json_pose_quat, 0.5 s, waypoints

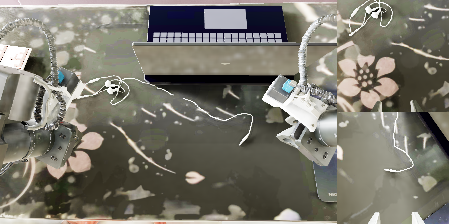R 228 -211 147, 36 40 -84, 83 -55 9, 33. L 219 184 151, 45 -23 -86, -44 -90 1, 31. Camera -13 -15 691, 45 3 -89, 1 -100 -3
{"right": {"position": [0.228, -0.211, 0.147], "rotation": [0.092, -0.841, -0.463, -0.264], "gripper": 0.033}, "left": {"position": [0.219, 0.184, 0.151], "rotation": [0.061, 0.941, -0.217, 0.253], "gripper": 0.031}}

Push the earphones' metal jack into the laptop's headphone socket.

{"right": {"position": [0.252, -0.183, 0.077], "rotation": [0.133, -0.711, -0.616, -0.312]}, "left": {"position": [0.221, 0.183, 0.152], "rotation": [0.062, 0.939, -0.217, 0.259]}}
